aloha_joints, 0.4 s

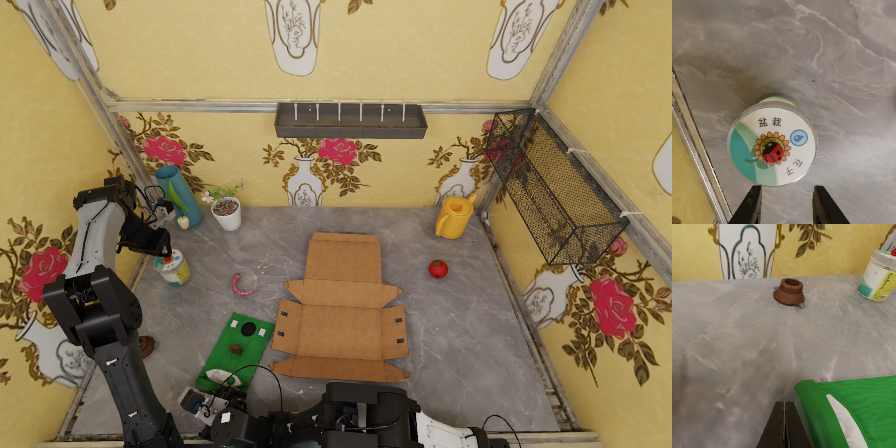R joints 85 134 73 43 25 -2, 123 273 45, 50 82 -30, 87 -47 17, 0. L joints 19 129 128 -80 8 32, 454 437 141, 20 -8 -98, -25 -97 3, 30. Camera -68 -16 845, 66 -2 -75, -2 -100 1
[0.324, 2.252, 2.241, -1.392, 0.136, 0.566, 0.34, 1.478, 2.346, 1.270, 0.744, 0.441, -0.029, 0.00]

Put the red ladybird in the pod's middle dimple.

[0.333, 2.261, 2.260, -1.385, 0.106, 0.566, 0.36, 1.478, 2.346, 1.270, 0.744, 0.441, -0.029, 0.00]
